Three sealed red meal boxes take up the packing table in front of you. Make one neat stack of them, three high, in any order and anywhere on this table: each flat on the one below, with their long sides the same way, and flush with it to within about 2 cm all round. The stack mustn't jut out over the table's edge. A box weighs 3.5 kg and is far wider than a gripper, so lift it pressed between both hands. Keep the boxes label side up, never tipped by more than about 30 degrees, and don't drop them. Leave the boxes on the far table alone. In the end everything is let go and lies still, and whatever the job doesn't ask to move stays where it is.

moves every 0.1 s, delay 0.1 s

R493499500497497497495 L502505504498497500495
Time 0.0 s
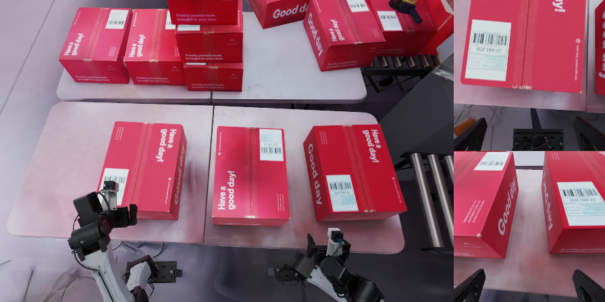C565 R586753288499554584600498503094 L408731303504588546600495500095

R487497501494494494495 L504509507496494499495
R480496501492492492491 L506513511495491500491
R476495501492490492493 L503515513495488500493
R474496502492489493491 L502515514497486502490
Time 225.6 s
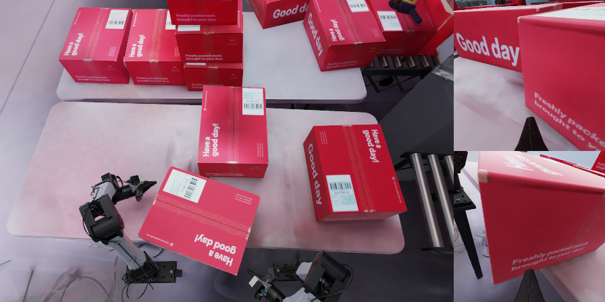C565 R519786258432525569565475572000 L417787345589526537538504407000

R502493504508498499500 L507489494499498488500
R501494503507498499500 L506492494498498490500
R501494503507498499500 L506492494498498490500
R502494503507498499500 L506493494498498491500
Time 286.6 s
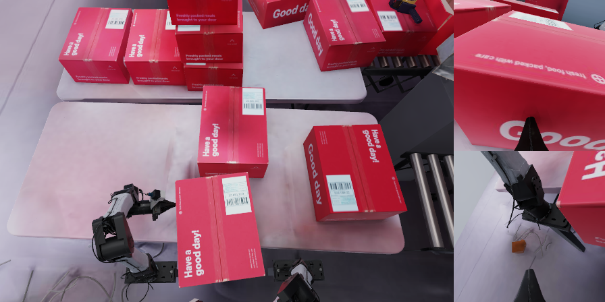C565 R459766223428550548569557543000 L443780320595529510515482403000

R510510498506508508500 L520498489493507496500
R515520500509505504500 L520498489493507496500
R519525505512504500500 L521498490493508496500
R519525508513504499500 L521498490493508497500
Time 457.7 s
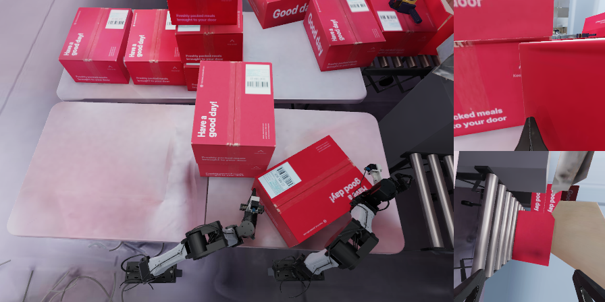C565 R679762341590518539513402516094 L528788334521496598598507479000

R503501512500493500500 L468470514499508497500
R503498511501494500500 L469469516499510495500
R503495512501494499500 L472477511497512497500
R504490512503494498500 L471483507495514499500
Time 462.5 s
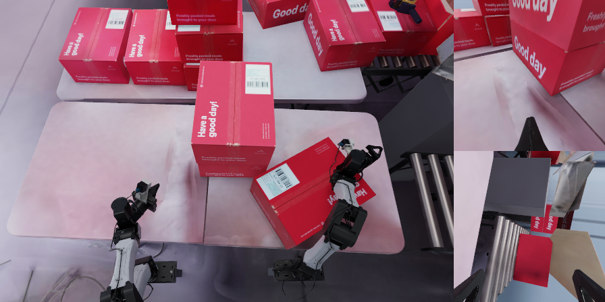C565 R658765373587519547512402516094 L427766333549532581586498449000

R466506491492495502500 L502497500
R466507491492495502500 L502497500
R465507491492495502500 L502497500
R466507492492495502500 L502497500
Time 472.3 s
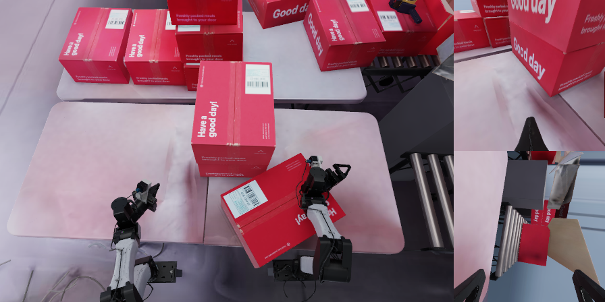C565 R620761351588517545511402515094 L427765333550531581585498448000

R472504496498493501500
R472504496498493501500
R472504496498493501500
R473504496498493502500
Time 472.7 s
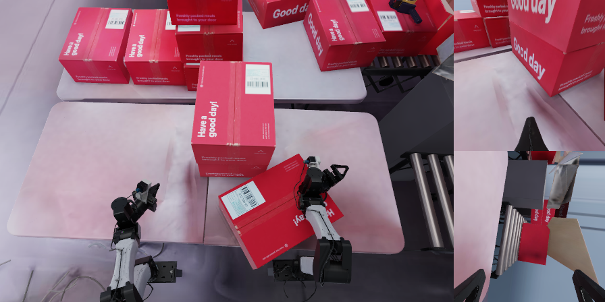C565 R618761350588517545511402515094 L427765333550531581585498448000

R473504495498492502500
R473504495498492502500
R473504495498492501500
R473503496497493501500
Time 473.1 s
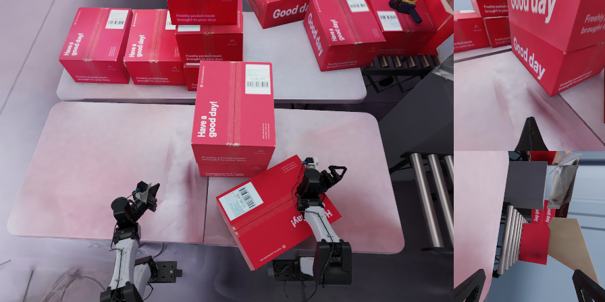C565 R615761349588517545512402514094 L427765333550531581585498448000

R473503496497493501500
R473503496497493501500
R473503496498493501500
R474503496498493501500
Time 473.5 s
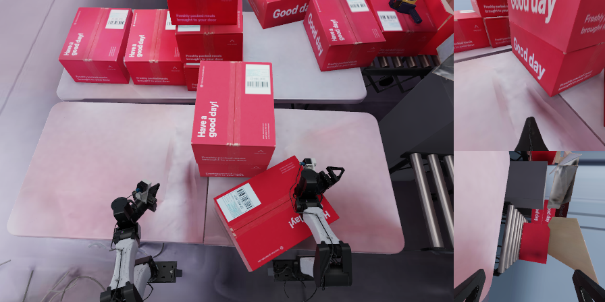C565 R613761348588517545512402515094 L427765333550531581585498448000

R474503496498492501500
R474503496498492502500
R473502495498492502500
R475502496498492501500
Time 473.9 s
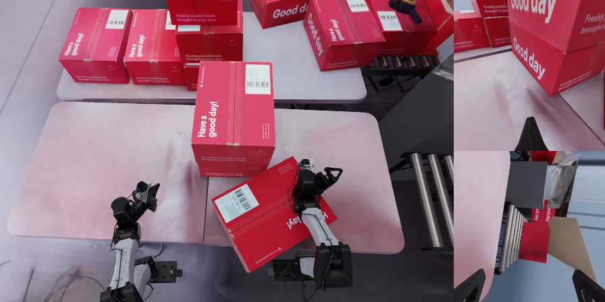C565 R611761347588517545512402515094 L427765333550531581585498448000

R478502497498493501500
R481502499499493501500
R482502499499493501500
R482502499499493501500
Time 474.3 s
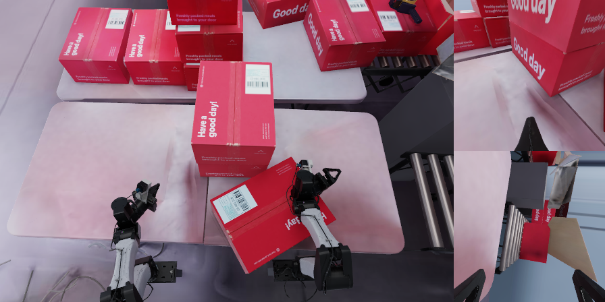C565 R609761347588517545512402515094 L427765333550531581585498448000

R482502499499493501500
R482502499499493501500
R482502499499493501500
R480503500498492501500
R478504502498491501500
R476505503497491501500
R475506504497490501500
R473506505496489501500
R472507506496488501500
R471508507496488501500
R469509507496487502500
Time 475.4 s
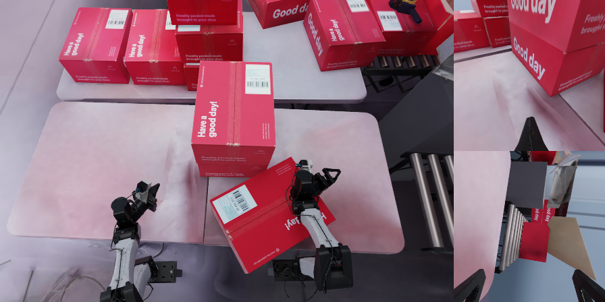C565 R609761347588517545511402515094 L427765333550531581585498448000

R468509506496487502500
R468509505496487502500
R467509504496487503500
R467509503496488503500
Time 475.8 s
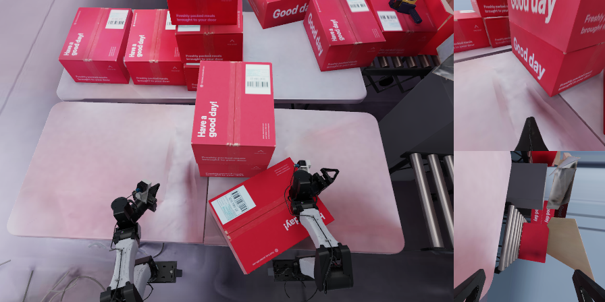C565 R607761347587517546511402516094 L427765333550531581585498448000

R468508502497489503500
R468508501496489503500
R469508501496489503500
R469507501496489503500
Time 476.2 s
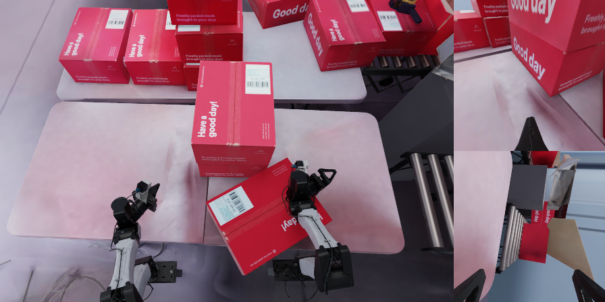C565 R605762346587517546511402516094 L427765333550531581585498448000

R470507500497489502500
R470506500497488502500
R470506500497488502500
R470506500497487503500
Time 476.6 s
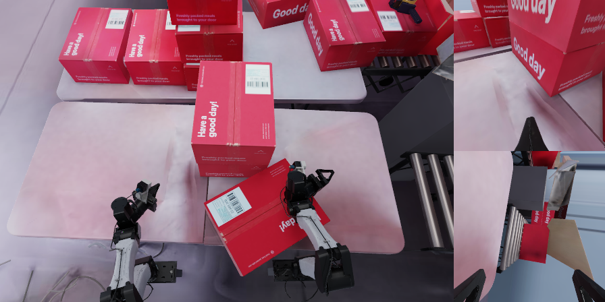C565 R602762346587517547511402516094 L427765333550531581585498448000

R470506500497487503500
R470506500497487503500
R470506500498486503500
R470506500497486503500
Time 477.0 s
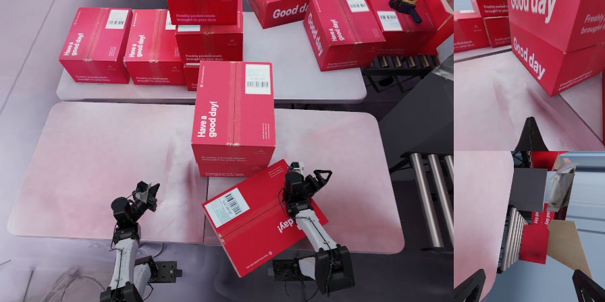C565 R600762345586517548511402516094 L427765333550531581585498448000

R469506500497485503500
R469506501497485503500
R469506501497485503500
R469506501497485503500
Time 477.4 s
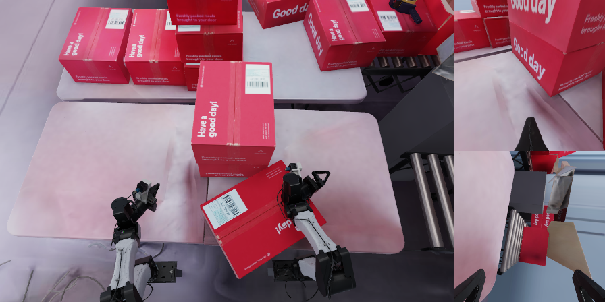C565 R598762345585517550510402515094 L427765333550531581585498448000

R469505501498485503500
R469505501498485504500
R469505501498484504500
R469505501498484504500
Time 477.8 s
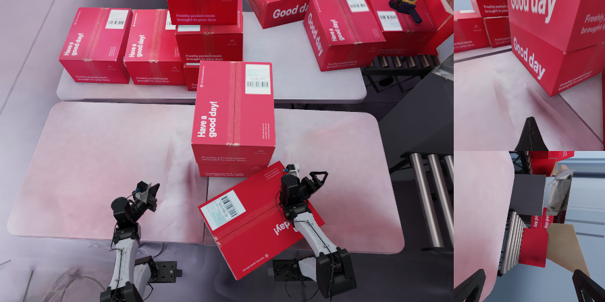C565 R596761344584517552510402515094 L427765333550531581585498448000

R469505501498484504500
R469505501498484504500
R469505502498484504500
R469505502498484504500
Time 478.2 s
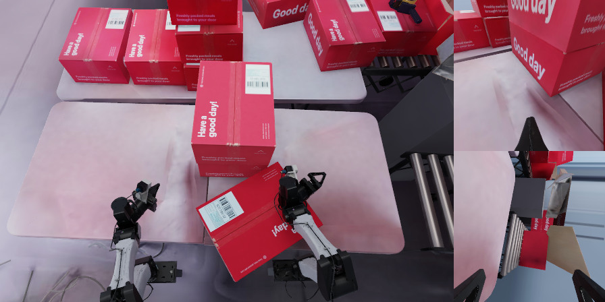C565 R594761344582517554510402515094 L427765333550531581585498448000

R468505502498484504500
R468505502498483504500
R468505501498483504500
R468505501498483504500
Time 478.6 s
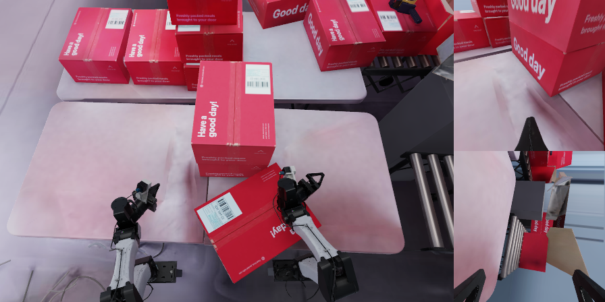C565 R592761343581517557510402515094 L427765333550531581585498448000

R467505502498483504500
R467504502498483504500
R468504502498483504500
R467504502498483505500
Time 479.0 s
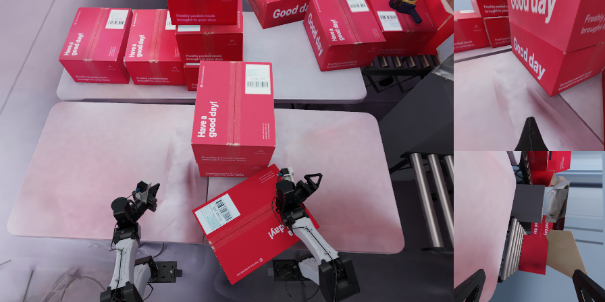C565 R590761342579517559509402515094 L427765333550531581585498448000

R467504502498483505500
R467504502499483505500
R467504502499483505500
R467504502499483506500
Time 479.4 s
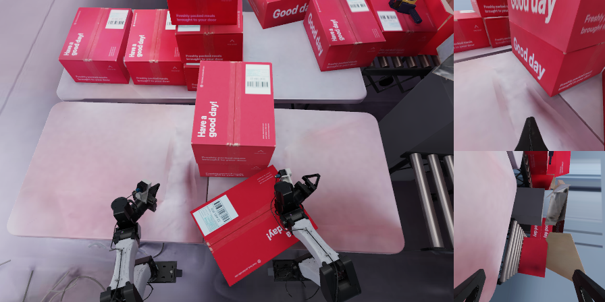C565 R587761342577517561509402516094 L427765333550531581585498448000

R467504502499483506500
R467504502500482506500
R466504501500482506500
R466504501500482506500
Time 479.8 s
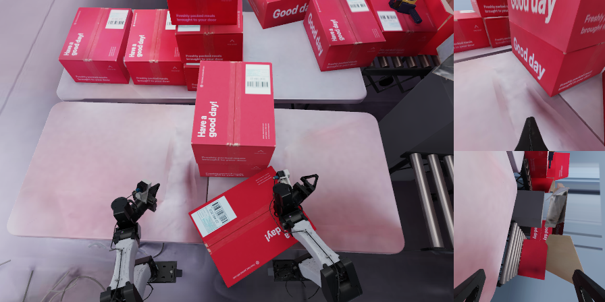C565 R585761341576517563509402516094 L427765333550531581585498448000

R468504503499483506500
R470504504499484506500
R472504505499485506500
R472504505499485506500
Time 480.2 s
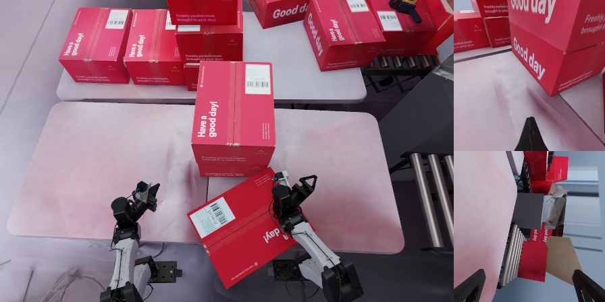C565 R584761341574517565509402515094 L427765333550531581585498448000

R472504505499485506500
R472504505499485506500
R472504505499485506500
R472504505499485506500
R479503506499488505500
R486502507499492504500
R493502508499495503500
R500501509499498502500
R506500509499501501500
R513498508500505499500
R518494506501508498500
R523493504501511497500
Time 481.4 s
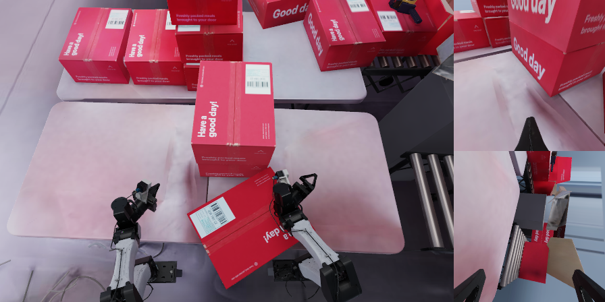C565 R586762343575519564509402518094 L427765333550531581585498448000

R526486504501512497500
R528478504502513498500
R520480510501505504490
R511486515500498509490
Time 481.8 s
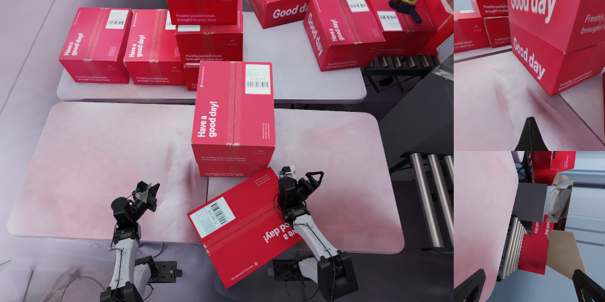C565 R593761345580519556510402518092 L427765333550531581585498448000

R502497518498491514484
R496502519498487517490
R492503519498485519485
R490502519498484520490
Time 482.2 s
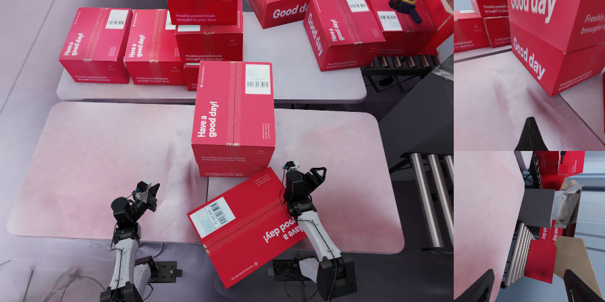C565 R594761350574530561520405522073 L427765333550531581585498448000

R487501518499484521484
R486500517499484521489
R483500516499484521484
R482500515499484521490
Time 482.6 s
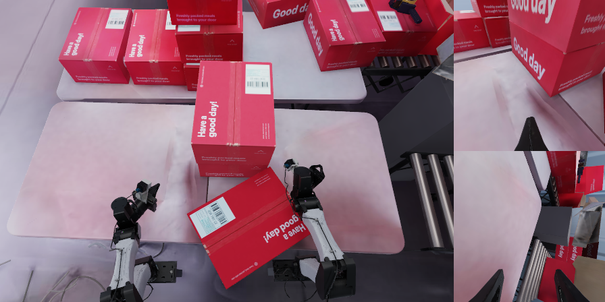C565 R592764354557546569535411531053 L427765333550531581585498448000

R480501514499484521485
R479503513499484521489
R478505512498484521484
R478506512498484521489
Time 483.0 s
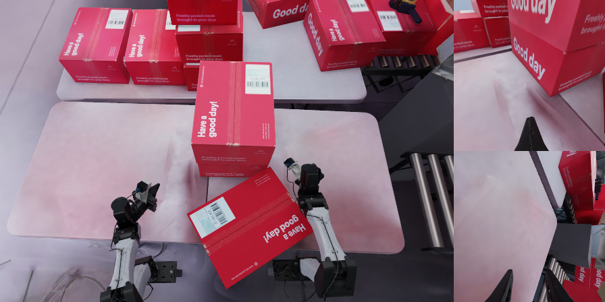C565 R587766357536557574546421539033 L427765333550531581585498448000

R478505511499484521485
R477504511499483521490
R477503509499483521487
R477502509499483521492
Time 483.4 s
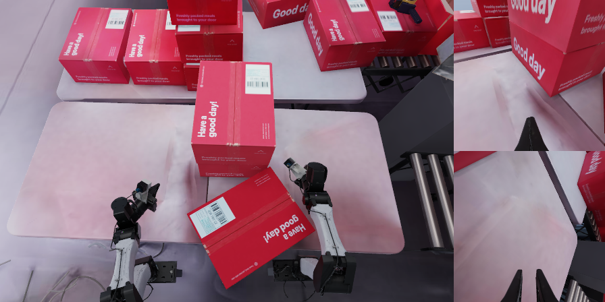C565 R582770359513566574555433550014 L427765333550531581585498448000

R478501507500483521489
R479501506500483520494
R480500505500482520500
R481499505501482520500
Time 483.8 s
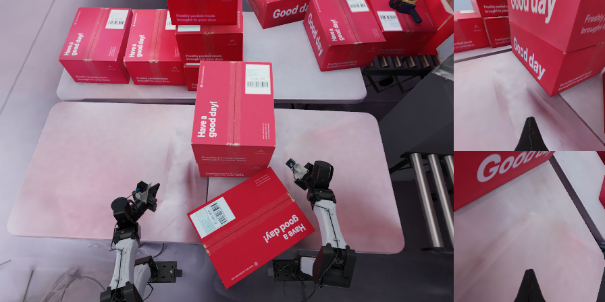C565 R577774360489569572560447560000 L427765333550531581585498448000

R483499503501481520500
R483500501501481520500
R484500499501480520500
R484500497502480520500
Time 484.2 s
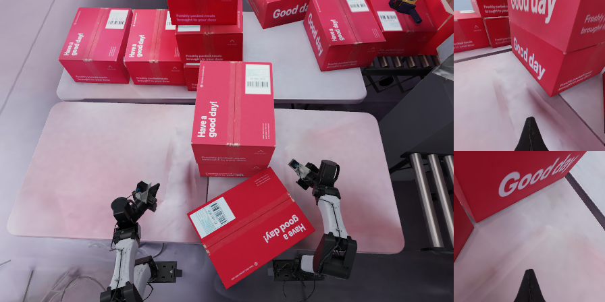C565 R574778361466566567560461570000 L427765333550531581585498448000

R485500495502480520500
R486501493502481520500
R486502492502481521500
R486503490502481521500
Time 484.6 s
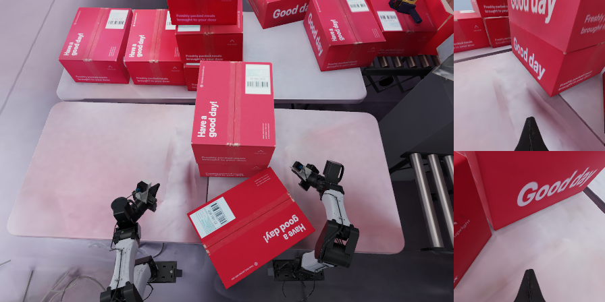C565 R571782359444559558555474579000 L427765333550531581585498448000

R486504489502482522500
R485503488503482522500
R484501488503484523500
R483500488504485524500
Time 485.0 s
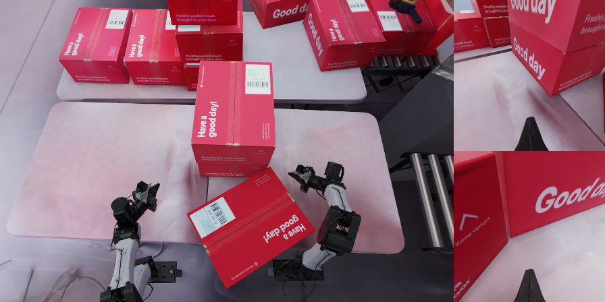C565 R568786357426547548546485587000 L427765333550531581585498448000

R481498489504486525500
R479498490504487526500
R478495492503489524500
R479493493503491522500
